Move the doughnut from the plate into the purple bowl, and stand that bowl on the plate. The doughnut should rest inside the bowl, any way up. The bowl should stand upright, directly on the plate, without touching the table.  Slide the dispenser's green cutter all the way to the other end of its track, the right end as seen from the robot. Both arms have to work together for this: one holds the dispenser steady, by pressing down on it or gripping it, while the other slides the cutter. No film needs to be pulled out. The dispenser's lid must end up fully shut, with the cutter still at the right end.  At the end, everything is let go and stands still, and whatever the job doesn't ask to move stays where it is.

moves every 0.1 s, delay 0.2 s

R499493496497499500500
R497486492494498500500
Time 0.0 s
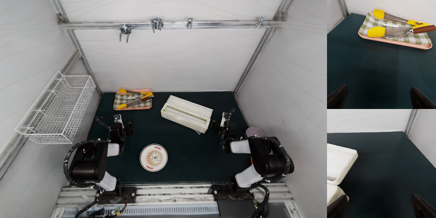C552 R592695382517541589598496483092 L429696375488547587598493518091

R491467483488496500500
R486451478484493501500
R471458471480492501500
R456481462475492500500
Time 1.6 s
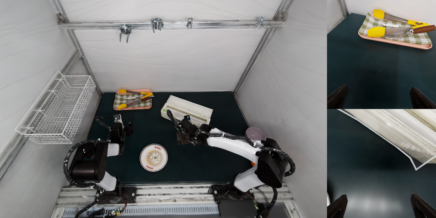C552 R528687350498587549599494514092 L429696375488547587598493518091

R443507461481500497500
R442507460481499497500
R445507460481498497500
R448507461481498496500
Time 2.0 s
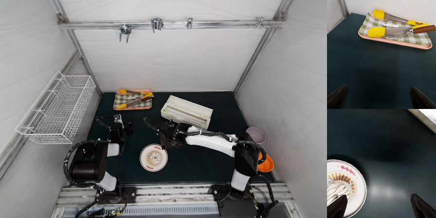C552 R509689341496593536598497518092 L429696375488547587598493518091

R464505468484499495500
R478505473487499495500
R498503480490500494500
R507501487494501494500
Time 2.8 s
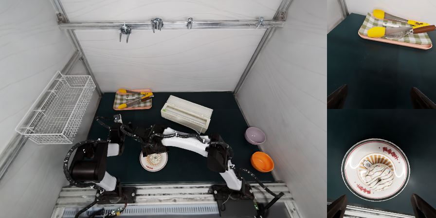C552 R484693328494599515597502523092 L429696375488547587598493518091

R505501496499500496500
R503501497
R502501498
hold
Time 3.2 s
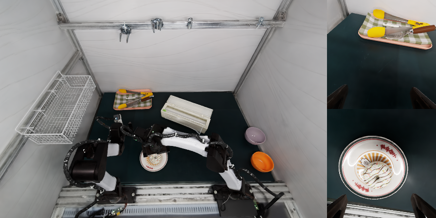C552 R485692328497599514597500522092 L429696375488547587598493518091

hold
hold
hold
R499506500499500500500
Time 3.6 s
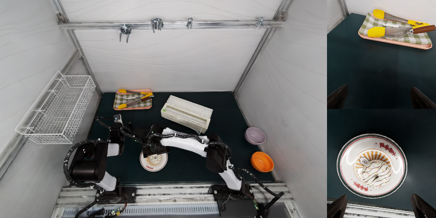C552 R485693327498599513597499522092 L429696375488547587598493518091

R498512499496500499500
R496528497491500498500
R495543495486500497500
R495544497488500499500
R495537499492500501500
R496529503496500503500
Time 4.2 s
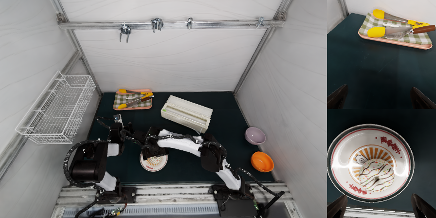C552 R485699325502600507597497523092 L429696375488547587598493518091

R497528503498500503500
R498523504498499502500
R500517504
R499509504498499502495
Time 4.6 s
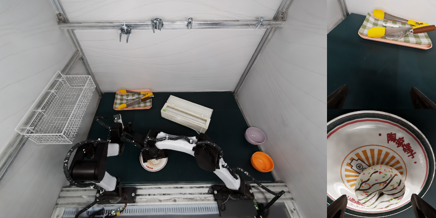C552 R484710324502600502597497522092 L429696375488547587598493518091

R501506504499500501495
R503505504498500501494
R504505504498500500494
R504504503499500500494
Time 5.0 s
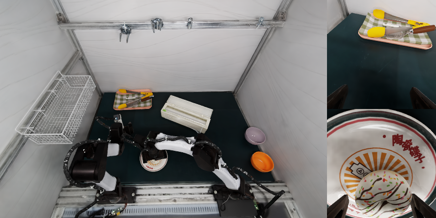C552 R483712324501600501597499522088 L429696375488547587598493518091

R501502502499499500494
R500501499500499500494
R499500499500499500494
R499500499500500500494
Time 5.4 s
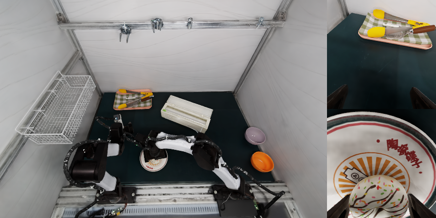C552 R484713325501600500598499522079 L429696375488547587598493518091

R500500499500500500494
R500500499500500500494
R500500500500500500494
R500500500500500500494
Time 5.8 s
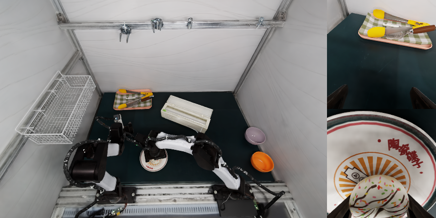C552 R484713325501600500597499523071 L429696375488547587598493518091

R500500500500500500494
R500500500500500500494
R500500500500500500494
R500500500500500500494
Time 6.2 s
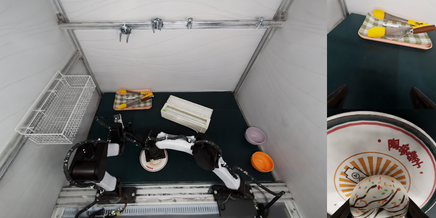C552 R484713325501600500597499523064 L429696375488547587598493518091

R500500500500500500494
R500500500500500500495
R500500500500500500495
R500500500500500500507
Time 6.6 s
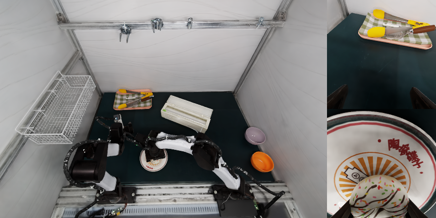C552 R484713325501600500597499523062 L429696375488547587598493518091

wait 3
R501492500
R501485500
R510468502
R518451504
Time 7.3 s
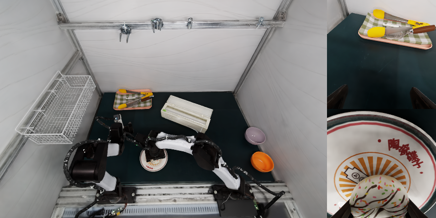C552 R484713325501600500597499523062 L429696375488547587598493518091

R537440509
R553430515502500504500
R570436517502501503500
R578449517
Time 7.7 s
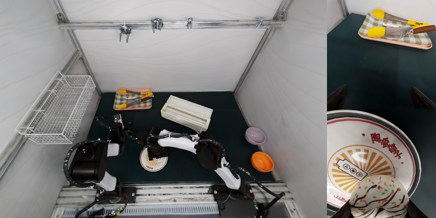C552 R491706326503600499597497523062 L429696375488547587598493518091

R582469515501500498500
R584482515501500496500
R585488516502500496500
R585488518503500496500
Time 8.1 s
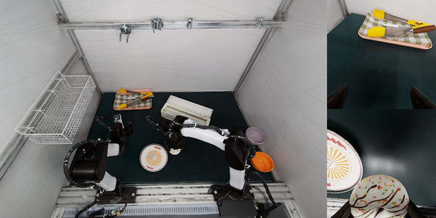C552 R512693332502600499598498519062 L429696375488547587598493518091

R585487520504500497500
R584487521505499497500
R585489519505498496500
R586491519505497495500
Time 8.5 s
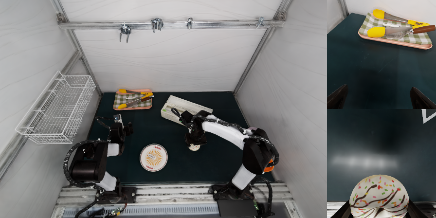C552 R540692337507600496599494513062 L429696375488547587598493518091

R585491519504496495500
R585491520504496494500
R585491520504495494500
R585492519504495494500
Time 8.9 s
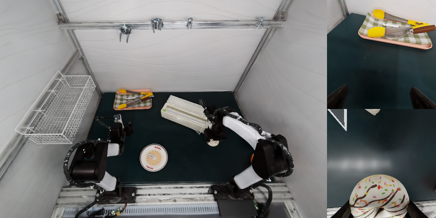C552 R569691343510599497599491506062 L429696375488547587598493518091

R585492519504495493500
R585492521504495493500
R585492526504495493500
R587491528504495493500
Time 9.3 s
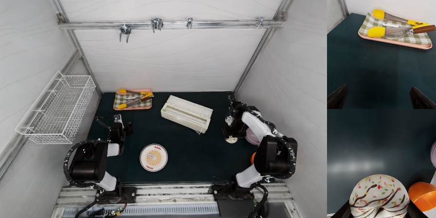C552 R600691349514599497599486501062 L429696375488547587598493518091

R585491527504495492500
R583490525503496492500
R564491520503496493500
R548491516502496494500
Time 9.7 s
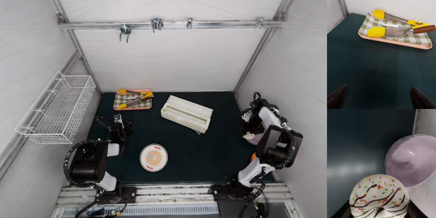C552 R628691355518598498598482499062 L429696375488547587598493518091

R525491510502496496500
R513491508502497497500
R507491505502498497500
R506492504502499498500
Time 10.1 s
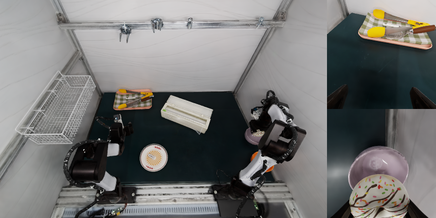C552 R642691359521598499598479501062 L429696375488547587598493518091

R506491504502500498500
R506491504502500498500
R505493503
R503497501
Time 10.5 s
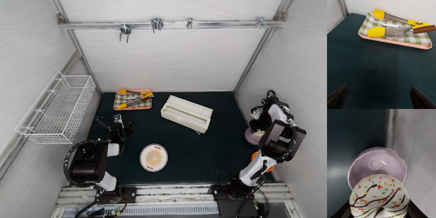C552 R642691360521598500598479503062 L429696375488547587598493518091

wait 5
R504513499
R508526498
R508535498
R506540498
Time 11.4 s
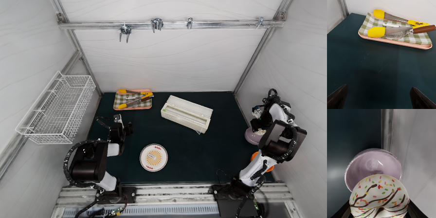C552 R644690360523597501597477502062 L429696375488547587598493518091

R504538501
R504534504
R504524504
R502515503
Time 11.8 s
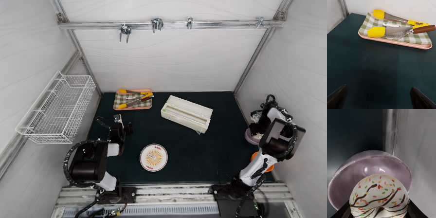C552 R646700359522598499598478502062 L429696375488547587598493518091

R501507502502500499516
R499505500501500499516
R498505498500500500510
R497506497
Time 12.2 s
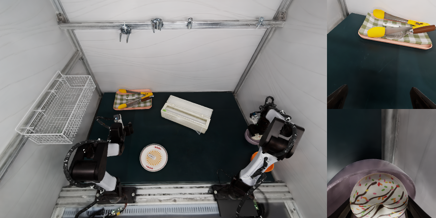C552 R647704360523597500597477502067 L429696375488547587598493518091

R497504497
R498502499
hold
hold
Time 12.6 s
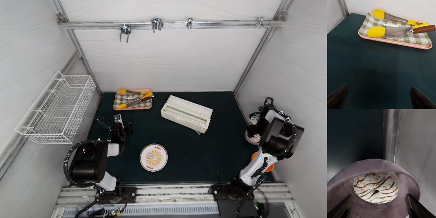C552 R646705359523597500597477502076 L429696375488547587598493518091

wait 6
R498494500
R498490500
R497477500
R496464500
R487459502502500500495
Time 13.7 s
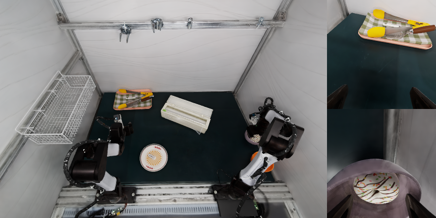C552 R646706359522597499597478502076 L429696375488547587598493518091

R477460503503500500495
R463471501502501501494
R456481500501501503494
R463489498501502503494
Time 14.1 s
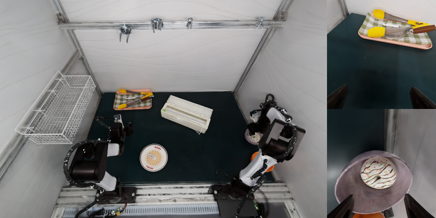C552 R643697359523597500597477503072 L429696375488547587598493518091

R471494495500503503494
R484496495500504502494
R491496497501503502494
R494495499501502501494
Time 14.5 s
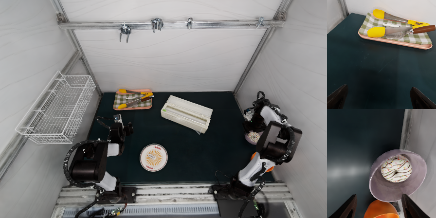C552 R633694360522598500598478504065 L429696375488547587598493518091

R495495499501501501494
R496494499501501501494
R496494499501501501494
R496494500501501501494
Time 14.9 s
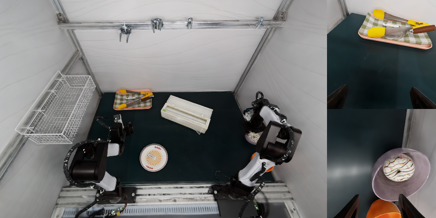C552 R632694359521598499598479503055 L429696375488547587598493518091

R497496501501500501494
R498497502501500500494
R500498502501500500494
R501498502501500500494
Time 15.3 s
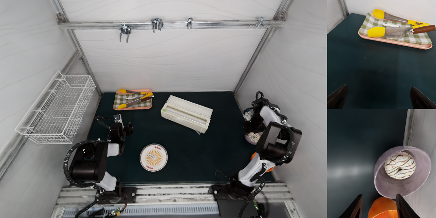C552 R630693359520598499598480502047 L429696375488547587598493518091

R501498502501500500494
R501498502501500499494
R502499502501500499494
R502499502501500499494
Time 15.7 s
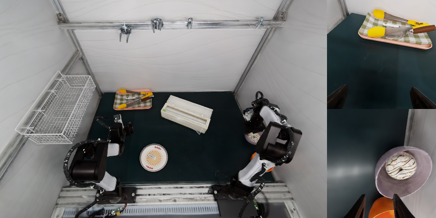C552 R630693359520598500598480502040 L429696375488547587598493518091

R502499502
R502499501
R501499501
R501499501
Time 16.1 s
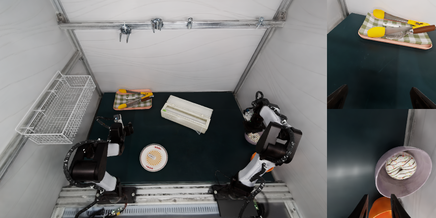C552 R630693359520598500598480502032 L429696375488547587598493518091

hold
hold
hold
hold
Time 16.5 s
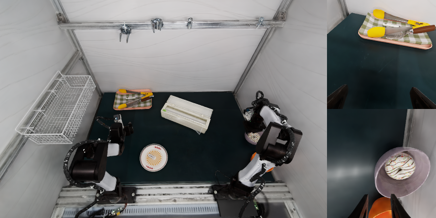C552 R630693359520598501598480502032 L429696375488547587598493518091

hold
R499511501
R498522503
R498528502
R499532500
R501532499
R503534499497500501500
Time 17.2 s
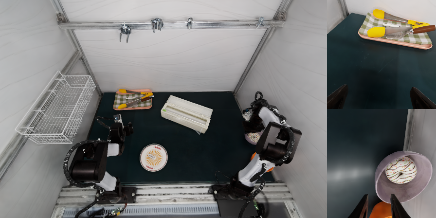C552 R630696360521598503598479501032 L429696375488547587598493518091

R502529497496500502500
R501523496496500502500
R500518496496500502492
R499516495496500502492
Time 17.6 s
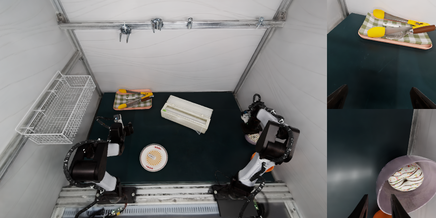C552 R631701361521598504598479501032 L429696375488547587598493518091

R499516493495500502484
R499516493495500502484
R498515493495500502487
R499510495497500501491
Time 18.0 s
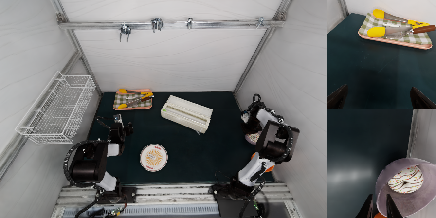C552 R631702361521598504598479501016 L429696375488547587598493518091

R499504498499500501494
R499502499
R498502498
R498502498
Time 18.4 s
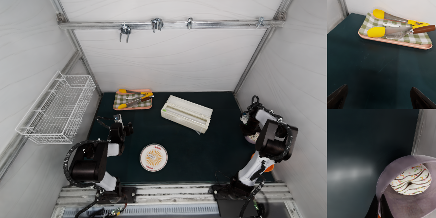C552 R631704360521598501598479502004 L429696375488547587598493518091

R498503499
R498502499
R498502499
R498503499
R498503499
R498502499
R498503498
R498502499
R498502499
R498502498
R498502499
R498502499
R498502499
R497497499
R496491498
R491478497
R487464495
R470461489499495502498
R456459485500490501498
R444463483503485499498
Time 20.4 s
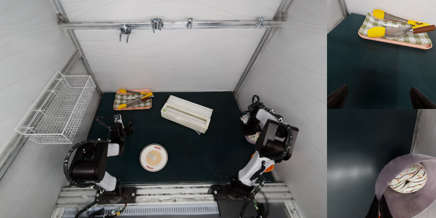C552 R631703360521598500598479502003 L429696375488547587598493518091

R437473478504482499498
R434483474503482499498
R435487475503482499498
R437487478504483499498
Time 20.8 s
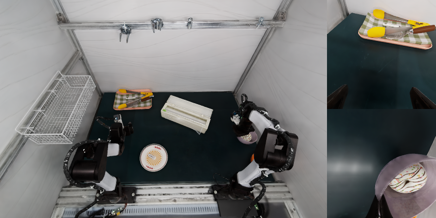C552 R610695354518598502596482521003 L429696375488547587598493518091

R438486479505483499498
R438487479505484499498
R438488478504485499498
R439489478504485498498
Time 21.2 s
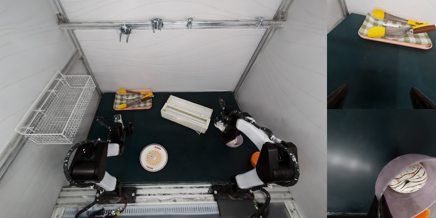C552 R587695345516598506588483544003 L429696375488547587598493518091

R440489478504486498498
R441489479505486499498
R442489481505487499498
R441489485505487499498
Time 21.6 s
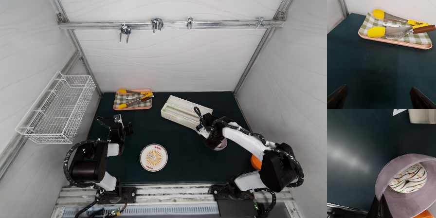C552 R566695338514599509577484562003 L429696375488547587598493518091

R437488489505487499498
R435487491506486500498
R435486491506485500498
R435487490506485500498
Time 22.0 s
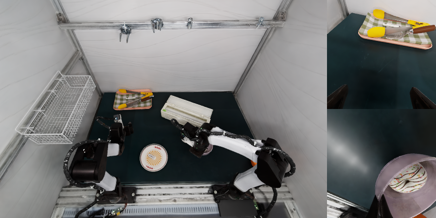C552 R542695328512599511560484579003 L429696375488547587598493518091

R435487490506484500498
R434487490506484500498
R435487490505483501498
R434486490505482501498
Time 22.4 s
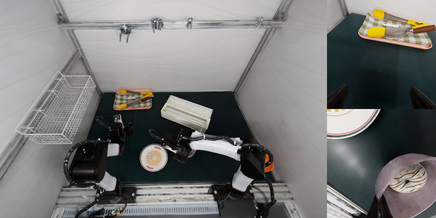C552 R519695322509599514542484589003 L429696375488547587598493518091

R435487489505481500498
R437487488505480500498
R439487488504480499498
R456486492504484499498
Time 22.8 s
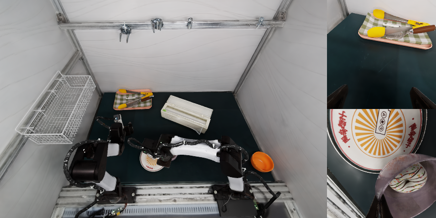C552 R496696317504599516525484595003 L429696375488547587598493518091

R470486496504488499498
R490486500504492498498
R499486502504495498498
R501486503504497499498
